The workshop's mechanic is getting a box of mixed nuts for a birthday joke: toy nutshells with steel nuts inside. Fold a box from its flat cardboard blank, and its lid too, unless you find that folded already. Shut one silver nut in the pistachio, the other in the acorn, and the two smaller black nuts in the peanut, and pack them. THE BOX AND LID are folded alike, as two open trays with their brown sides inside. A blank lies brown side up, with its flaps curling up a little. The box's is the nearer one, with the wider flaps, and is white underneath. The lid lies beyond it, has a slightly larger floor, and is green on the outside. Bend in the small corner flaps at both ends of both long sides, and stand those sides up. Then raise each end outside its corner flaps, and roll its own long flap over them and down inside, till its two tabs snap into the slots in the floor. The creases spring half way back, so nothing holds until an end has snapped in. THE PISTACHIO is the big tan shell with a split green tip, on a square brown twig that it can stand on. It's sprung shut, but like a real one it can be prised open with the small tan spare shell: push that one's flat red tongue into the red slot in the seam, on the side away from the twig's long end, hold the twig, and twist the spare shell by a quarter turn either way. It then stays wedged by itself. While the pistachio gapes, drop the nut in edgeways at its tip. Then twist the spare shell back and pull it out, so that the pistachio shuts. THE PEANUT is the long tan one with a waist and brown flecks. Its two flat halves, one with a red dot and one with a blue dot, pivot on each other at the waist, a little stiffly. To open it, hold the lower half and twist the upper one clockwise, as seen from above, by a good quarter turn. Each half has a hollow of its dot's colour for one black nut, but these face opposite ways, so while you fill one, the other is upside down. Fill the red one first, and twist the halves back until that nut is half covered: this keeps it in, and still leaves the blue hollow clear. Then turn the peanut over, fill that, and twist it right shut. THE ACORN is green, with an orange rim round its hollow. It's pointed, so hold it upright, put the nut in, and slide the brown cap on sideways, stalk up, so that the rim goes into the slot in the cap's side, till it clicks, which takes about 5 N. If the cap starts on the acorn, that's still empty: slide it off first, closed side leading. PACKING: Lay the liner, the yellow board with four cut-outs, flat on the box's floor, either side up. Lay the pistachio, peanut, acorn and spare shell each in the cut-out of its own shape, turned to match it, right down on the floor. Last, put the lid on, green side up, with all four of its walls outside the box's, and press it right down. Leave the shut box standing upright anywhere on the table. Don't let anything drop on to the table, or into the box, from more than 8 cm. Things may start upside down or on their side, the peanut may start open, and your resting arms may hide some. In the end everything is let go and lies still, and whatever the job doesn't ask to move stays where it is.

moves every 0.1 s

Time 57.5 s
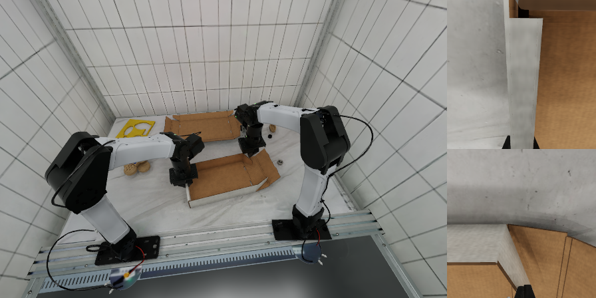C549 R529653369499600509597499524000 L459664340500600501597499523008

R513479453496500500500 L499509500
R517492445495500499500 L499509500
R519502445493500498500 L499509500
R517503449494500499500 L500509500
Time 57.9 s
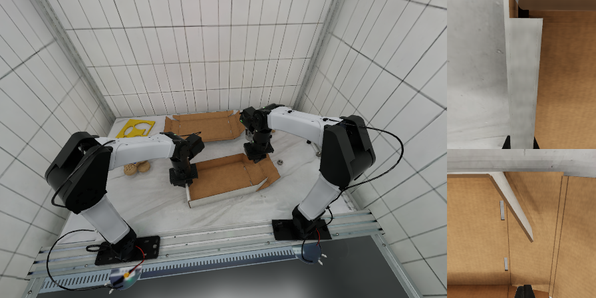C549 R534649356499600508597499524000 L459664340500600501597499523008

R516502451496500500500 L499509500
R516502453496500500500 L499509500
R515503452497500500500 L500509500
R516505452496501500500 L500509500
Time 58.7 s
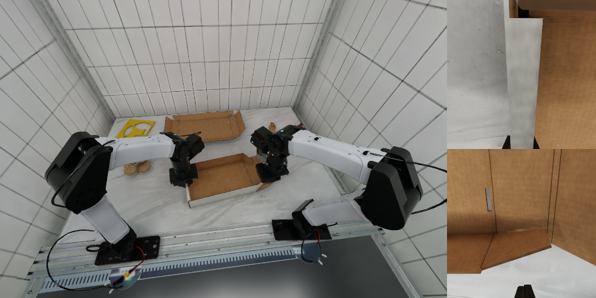C549 R543653333500600507597499524000 L459664340500600501597499523008

R504533485496500500500 L500509500
R498532495 L500509500
R495530501 L500509500
R492519508 L500509500
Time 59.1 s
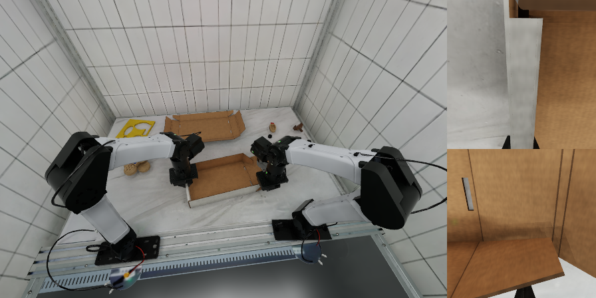C549 R544662332501600505597498524000 L459664340500600501597499523008

R490508514 L499509500
R488500518 L499509500
R486495521 L500509500
R484495519 L499509500
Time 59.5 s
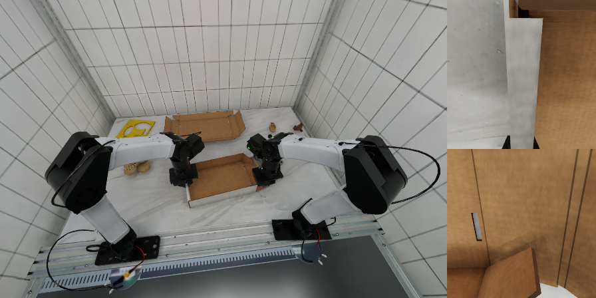C549 R541663338501600505597498524000 L459664340500600501597499523008

R483497516 L500509500
R483497513 L500509500
R482496511 L500509500
R487482506 L500509500
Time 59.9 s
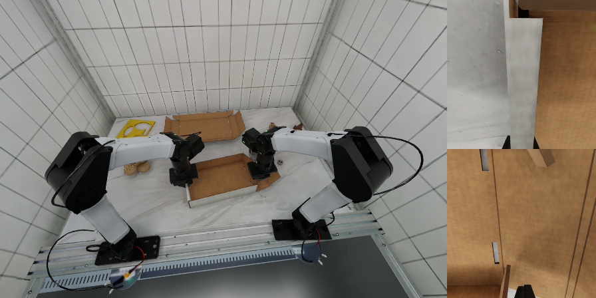C549 R536661344500600507597499524000 L459664340500600501597499523008

R491468500 L500509500
R496460495500500501500 L500509500
R501459489500500500500 L500509500
R507465486506500501500 L499509500
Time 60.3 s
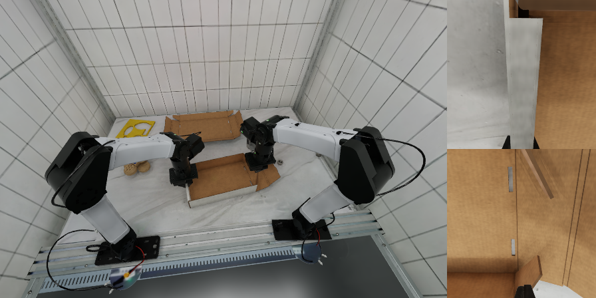C549 R533650347496599512597501524000 L459664340500600501597499523008

R510470488512500502500 L499509500
R512474490517500502500 L500509500
R513479492519501502500 L500509500
R511484495517501501500 L500509500
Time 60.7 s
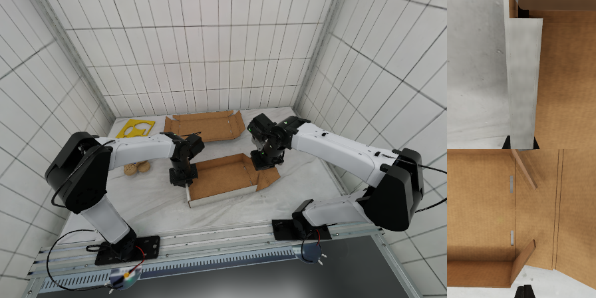C549 R536641344491595530597501525000 L459664340500600501597499523008

R509486499516502502500 L500509500
R506490501513501501500 L500509500
R505493501510501501500 L499509500
R503498501506501500500 L499509500
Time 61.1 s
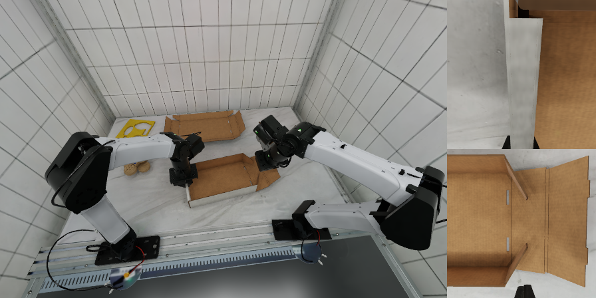C549 R538638345489590543597501525000 L459664340500600501597499523008

R501501501503501500500 L500509500
R500503500 L500508500
R500503499 L500508500
R500503498 L500509500
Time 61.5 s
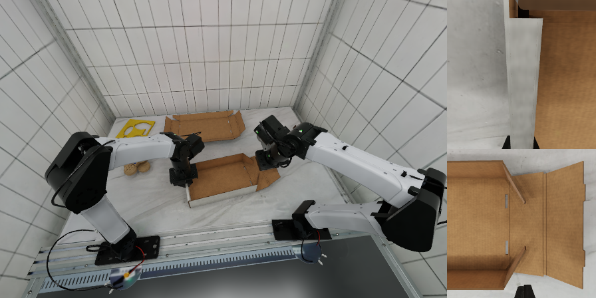C549 R538637345489589544597500524000 L459664340500600501597499523008

R500503498 L500509500
R500503498 L499509500
R500503498 L499509500
R500503498 L500509500
R500503498 L500508500
R500503498 L499509500
R501502499 L500509500
L500509500
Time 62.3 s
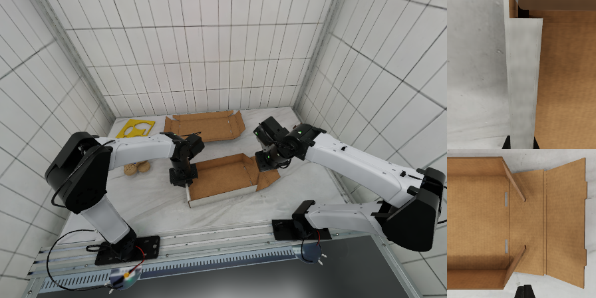C549 R538638345489589544597500524000 L459664340500600501597499523008

L499509500
L499509500
R507502505496499503500 L500509500
R514505511491498506500 L500509500
R520507516486496509500 L500509500
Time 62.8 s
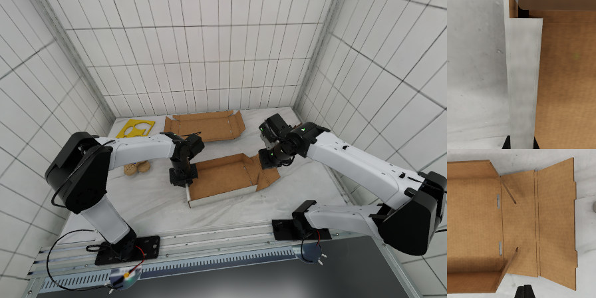C549 R542639347489590541598503520000 L459664340500600501597499523008

R517509516483492511500 L500509500
R512509516481488513500 L499509500
R511505516481486516500 L499509500
R513504517481485518500 L500508500
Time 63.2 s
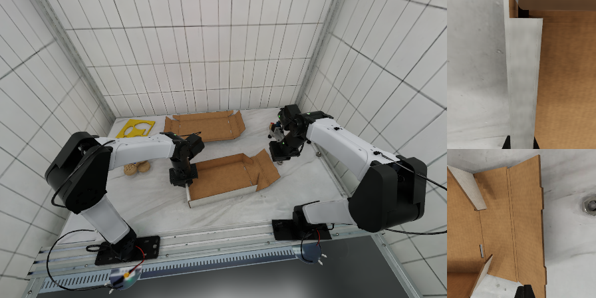C549 R552643355481595523597516517000 L459664340500600501597499523008

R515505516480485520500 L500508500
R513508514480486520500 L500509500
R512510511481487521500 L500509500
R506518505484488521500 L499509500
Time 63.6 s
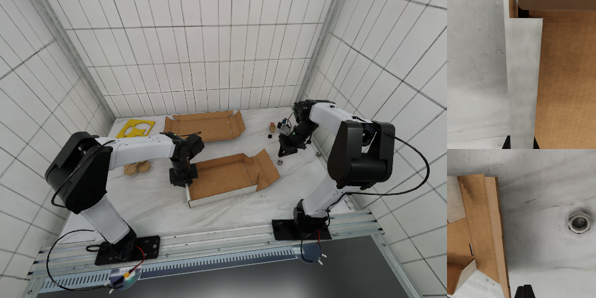C549 R561647364466594504593533519000 L459664340500600501597499523008

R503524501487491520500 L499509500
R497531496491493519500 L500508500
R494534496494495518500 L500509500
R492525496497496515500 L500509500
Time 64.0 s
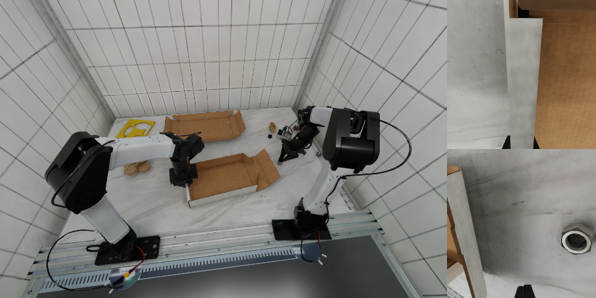C549 R564658364455589493587546520000 L459664340500600501597499523008

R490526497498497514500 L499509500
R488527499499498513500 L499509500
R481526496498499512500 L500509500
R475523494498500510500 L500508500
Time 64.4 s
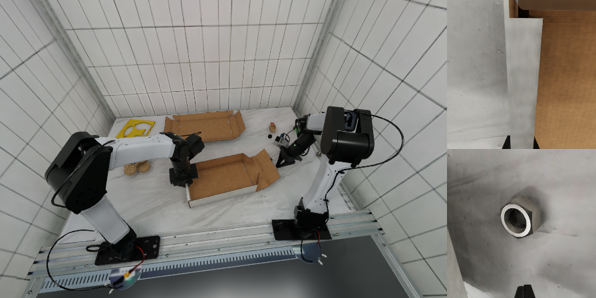C549 R562667363449586491583551521000 L459664340500600501597499523008

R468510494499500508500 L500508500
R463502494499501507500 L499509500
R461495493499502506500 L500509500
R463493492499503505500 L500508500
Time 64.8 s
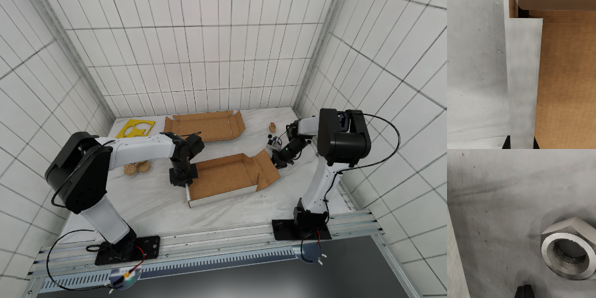C549 R553670361448585491582553523000 L459664340500600501597499523008

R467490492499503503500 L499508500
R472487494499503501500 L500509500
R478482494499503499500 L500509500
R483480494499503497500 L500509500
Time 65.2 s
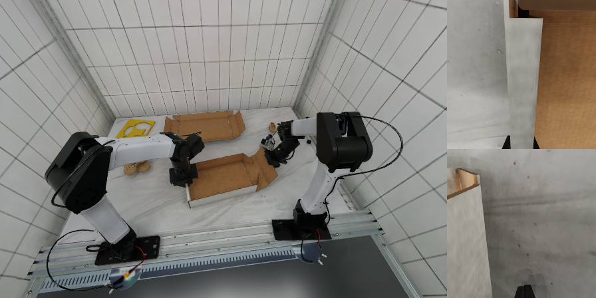C549 R545667360450587493583550524000 L459664340500600501597499523008

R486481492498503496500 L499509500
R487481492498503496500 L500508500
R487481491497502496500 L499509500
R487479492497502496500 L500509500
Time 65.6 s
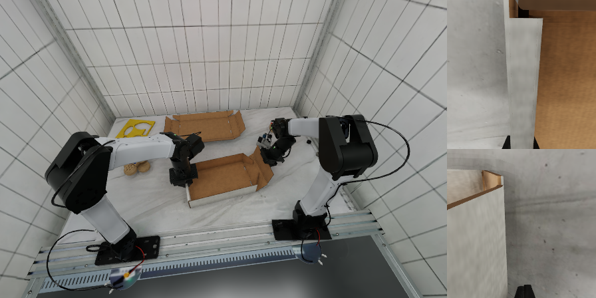C549 R541663359456590495587544524000 L459664340500600501597499523008

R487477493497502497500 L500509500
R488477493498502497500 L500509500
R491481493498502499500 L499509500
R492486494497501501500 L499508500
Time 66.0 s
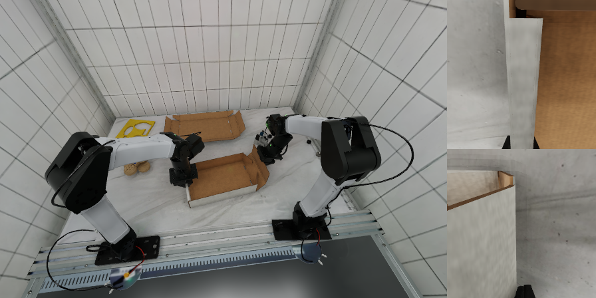C549 R539659359461592497589539523000 L459664340500600501597499523008

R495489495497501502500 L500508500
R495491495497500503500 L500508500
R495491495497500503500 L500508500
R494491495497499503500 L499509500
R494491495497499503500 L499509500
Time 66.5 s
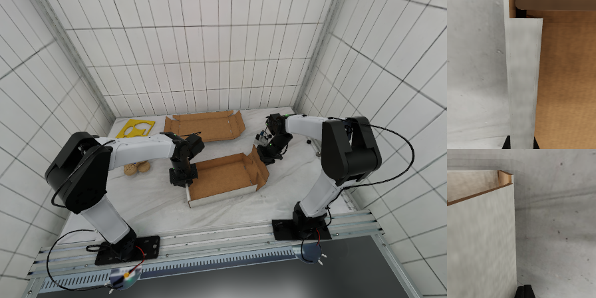C549 R539659359462592497590538522000 L459664340500600501597499523008

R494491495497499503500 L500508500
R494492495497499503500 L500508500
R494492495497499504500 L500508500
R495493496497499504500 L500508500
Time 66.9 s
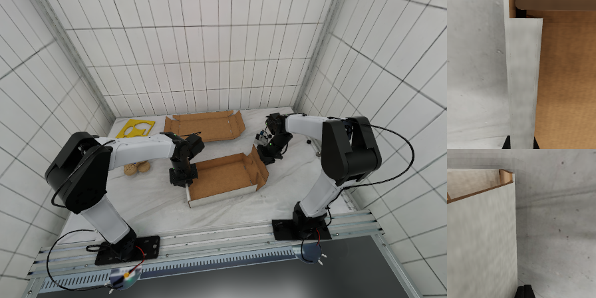C549 R539658358462592496590538522000 L459664340500600501597499523008

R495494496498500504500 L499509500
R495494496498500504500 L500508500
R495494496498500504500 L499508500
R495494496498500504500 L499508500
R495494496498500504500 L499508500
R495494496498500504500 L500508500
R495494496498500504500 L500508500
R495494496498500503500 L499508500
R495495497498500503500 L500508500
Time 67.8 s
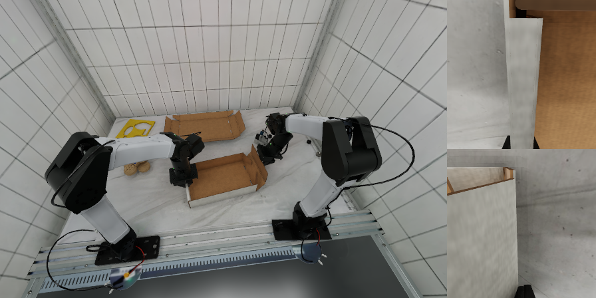C549 R538657358460592495589540522000 L459664340501600501597499523008

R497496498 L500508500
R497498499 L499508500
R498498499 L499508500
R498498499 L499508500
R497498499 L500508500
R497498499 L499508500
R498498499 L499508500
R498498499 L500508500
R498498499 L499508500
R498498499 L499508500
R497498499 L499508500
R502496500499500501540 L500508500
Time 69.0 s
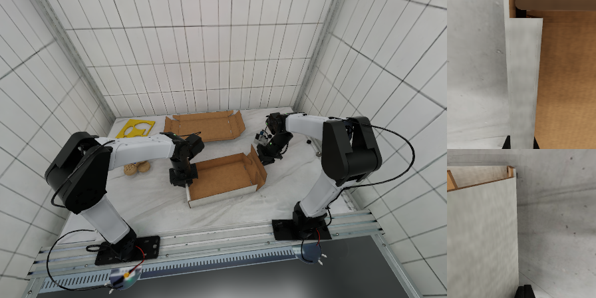C549 R538657358460591495589540522007 L459664340501600501597499523008

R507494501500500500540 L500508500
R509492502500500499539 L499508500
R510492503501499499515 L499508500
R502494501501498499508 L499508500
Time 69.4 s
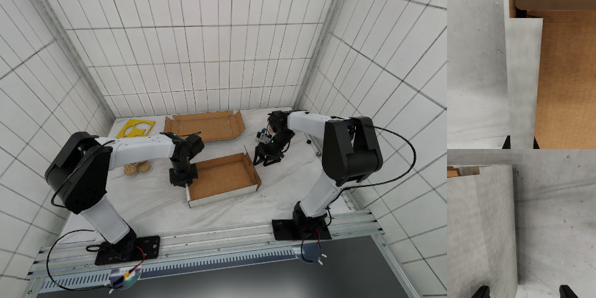C549 R539654358459591494589541521052 L459664340501600501597499523008

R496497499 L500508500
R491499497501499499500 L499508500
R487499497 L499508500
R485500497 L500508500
